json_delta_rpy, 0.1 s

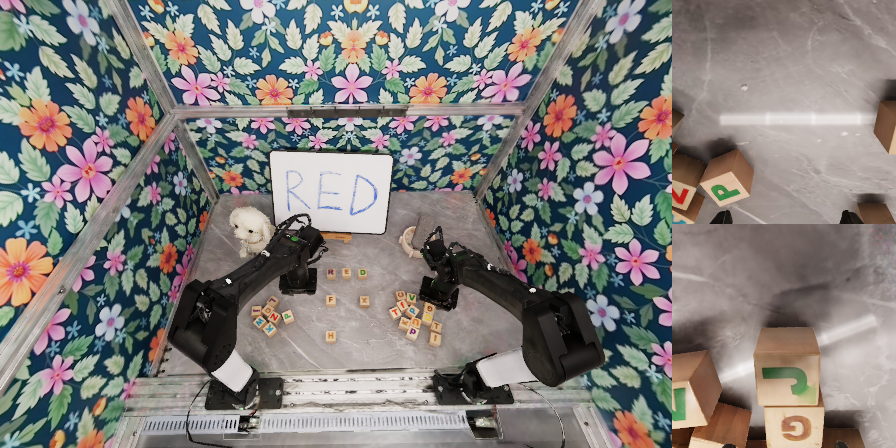R 224 -235 60, 0 1 -100, -42 -91 -1, 41. L 248 163 104, -2 1 -100, -1 -100 -1, 49. Camera -100 61 875, 62 -1 -79, -2 -100 0

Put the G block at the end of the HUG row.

{"right": {"position": {"x": 0.3, "y": 0.2, "z": -0.3}, "grip": 0.43}, "left": {"grip": 0.54}}
